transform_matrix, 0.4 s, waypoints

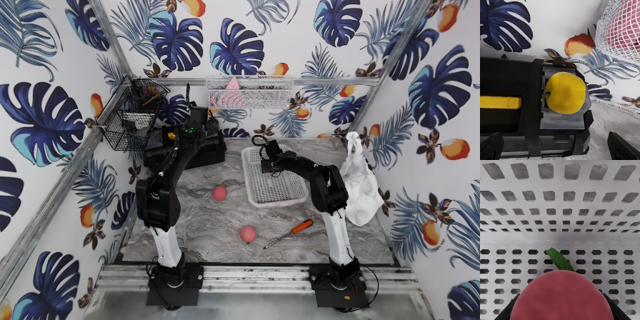R 511 -88 33, 50 7 -86, 14 -99 -1, 62. L 545 239 285, 85 11 -51, 24 -95 18, 94. Camera -142 59 878, 64 1 -77, 1 -100 0
right matrix: 0.856 0.136 0.499 0.511 0.115 -0.991 0.073 -0.088 0.505 -0.005 -0.863 0.033; gripper: 0.062
left matrix: 0.469 0.239 0.850 0.545 0.280 -0.953 0.113 0.239 0.838 0.185 -0.514 0.285; gripper: 0.094

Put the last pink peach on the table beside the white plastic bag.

right matrix: 0.883 -0.124 0.452 0.510 -0.111 -0.992 -0.056 -0.142 0.455 -0.001 -0.890 0.160; gripper: 0.058
left matrix: 0.469 0.239 0.850 0.545 0.280 -0.953 0.113 0.239 0.838 0.185 -0.514 0.286
